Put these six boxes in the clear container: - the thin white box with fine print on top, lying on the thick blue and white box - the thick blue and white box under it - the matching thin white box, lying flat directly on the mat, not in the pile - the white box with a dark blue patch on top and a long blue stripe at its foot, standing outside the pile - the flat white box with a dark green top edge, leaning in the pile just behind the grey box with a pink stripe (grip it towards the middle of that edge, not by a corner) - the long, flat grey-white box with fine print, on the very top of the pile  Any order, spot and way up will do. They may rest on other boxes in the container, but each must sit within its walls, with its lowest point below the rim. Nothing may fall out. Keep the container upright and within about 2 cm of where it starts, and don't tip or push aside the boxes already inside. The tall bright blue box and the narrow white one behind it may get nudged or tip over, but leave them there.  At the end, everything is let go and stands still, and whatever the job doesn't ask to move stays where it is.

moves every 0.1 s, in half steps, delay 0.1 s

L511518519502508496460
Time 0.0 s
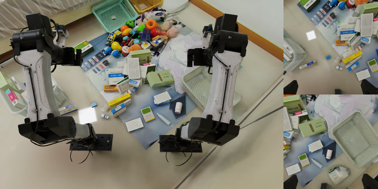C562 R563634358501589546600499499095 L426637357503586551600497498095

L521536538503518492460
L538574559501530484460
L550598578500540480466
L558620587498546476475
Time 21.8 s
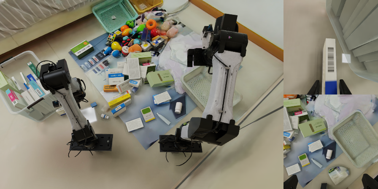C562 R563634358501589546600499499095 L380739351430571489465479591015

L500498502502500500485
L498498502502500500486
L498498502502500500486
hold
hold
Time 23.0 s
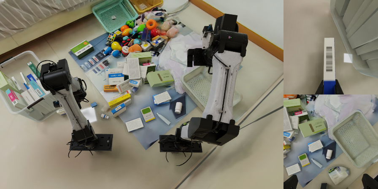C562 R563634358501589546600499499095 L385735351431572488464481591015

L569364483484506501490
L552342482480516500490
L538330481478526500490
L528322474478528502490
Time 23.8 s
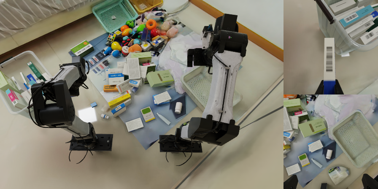C562 R563634358501589546600499499095 L398684353430571503487483598015

L470354554482568505490
L446394580485584507490
L426422597491594509490
L418456606493608512490
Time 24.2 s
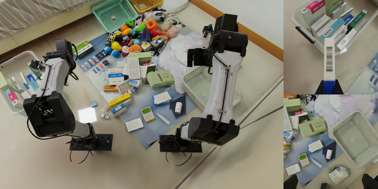C562 R563634358501589546600499499095 L391667360433572520519490598015

L413470620495618514490
L407486617495620516490
L403504611493620514490
L382514605499586510490
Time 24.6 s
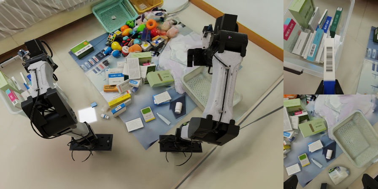C562 R563634358501589546600499499095 L374670368450576542561496579015

L362508600507552511490
L352510595513526511490
L349518589513514509490
L349526581514510507490
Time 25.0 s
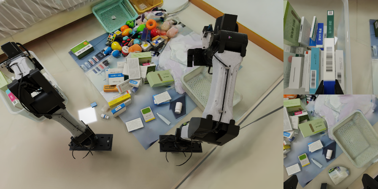C562 R563634358501589546600499499095 L351679377458577548573498568015

L348530579512508507490
L360538576510508505490
L370544574506508500490
L398530568506506502490
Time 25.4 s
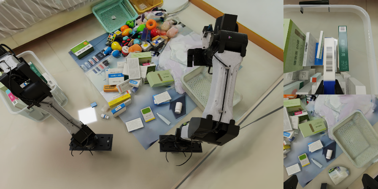C562 R563634358501589546600499499095 L326688387458576549573497568015

L421516564510506505490
L463502543508504505490
L484490531508504503490
L496488520506504502490
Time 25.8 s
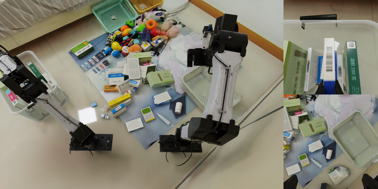C562 R563634358501589546600499499095 L317692393457575550574497568015

L496488520506504502490
L496490520506504502490
L496490520508504503490
L497492518506504502490
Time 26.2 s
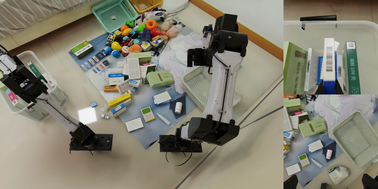C562 R563634358501589546600499499095 L316691394457575551574497567015

L499498514
L497498512
L498496506
L496494504
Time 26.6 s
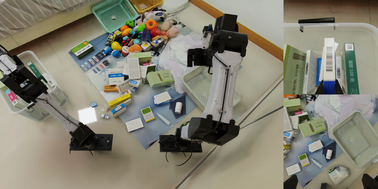C562 R563634358501589546600499499095 L316691394458574552575496567015

L496494502
L498496502
hold
hold
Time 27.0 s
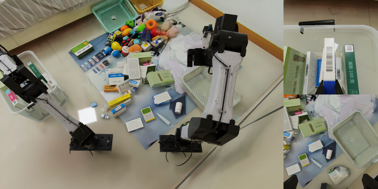C562 R563634358501589546600499499095 L316691395457573553575496566015

hold
hold
L495516510502500502490
L488534521504502504490
L484566527504502504490
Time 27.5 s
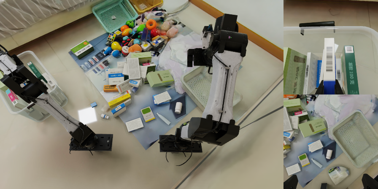C562 R563634358501589546600499499095 L315691396456572554575497566015

L486596529504502502490
L494608522
L503608512500502500490
L508586507
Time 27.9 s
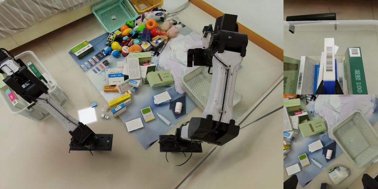C562 R563634358501589546600499499095 L313706398456572554575497566015

L506564504500502500490
L508548503498500498490
L510546501
L512538499
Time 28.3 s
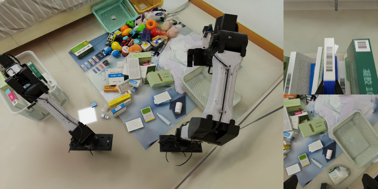C562 R563634358501589546600499499095 L313714399456572554575497566015

L512534497496500496490
L510526497496500496490
L510522497
L508520497
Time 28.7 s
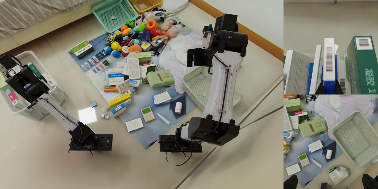C562 R563634358501589546600499499095 L313715399456572554575497566015

L510520497
L508520497
L508516497
L504510498
L502504498
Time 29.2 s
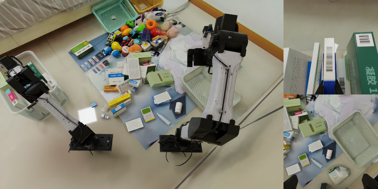C562 R563634358501589546600499499095 L315718398457573553576496565015

hold
L500500498500500498521
L500500498500500498521
L500500498500500498517
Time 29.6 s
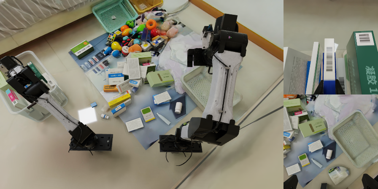C562 R563634358501589546600499499095 L315718398457573553576496565034

hold
hold
hold
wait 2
L504484496498500498500
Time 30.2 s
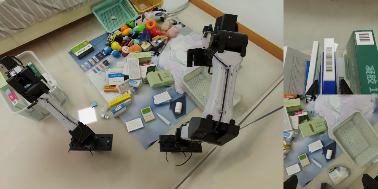C562 R563634358501589546600499499095 L315718398458573553576496565034

L509470493496500496500
L515426485494500496500
L519380481496500496500
L523318486
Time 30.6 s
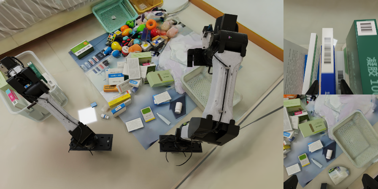C562 R563634358501589546600499499095 L319720395464579549575495565034

L525264494507498511500
L559276513513504519500
L601322522512510521500
L649406521503514512500
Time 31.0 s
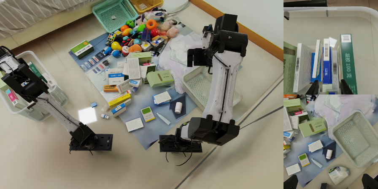C562 R563634358501589546600499499095 L326692395461576552577496564034

L665462521498516506500
L661486514496512504500
L652480508498510506500
L646464507501508510500
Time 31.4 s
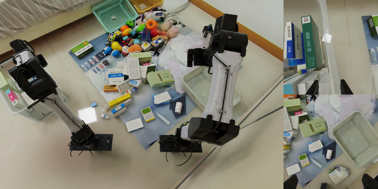C562 R563634358501589546600499499095 L358695397473582550585496553034

L646456511503508510500
L648458511503508510500
L648466511501508508500
L648476505500508506500
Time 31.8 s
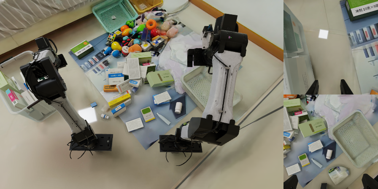C562 R563634358501589546600499499095 L386695399478584550590498543034

L646482503500506504500
L648486499498506504500
L649488497496506502500
L651488495496506502500
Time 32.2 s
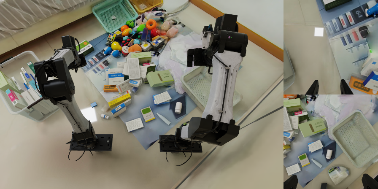C562 R563634358501589546600499499095 L414697401485586549594498533034

L649490493494506502500
L647494493494506502500
L645496495492508501500
L644500503492508501500
